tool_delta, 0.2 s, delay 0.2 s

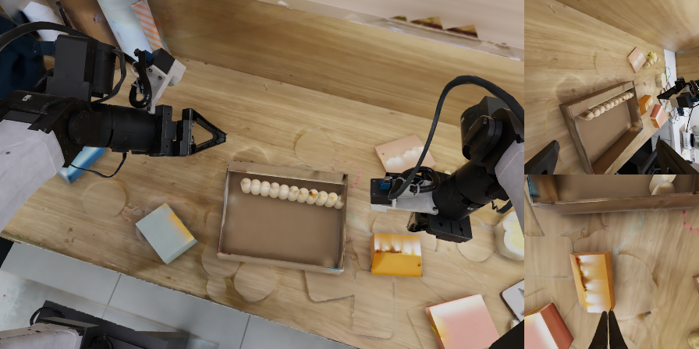R 247 621 162, -22 97 -13, 13 16 98, 0. L -93 533 277, 77 61 20, 64 -70 -31, 85. Camera 704, 0 93 38, 100 0 0

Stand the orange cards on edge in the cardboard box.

R483477475497498500542 L504505498499502502499
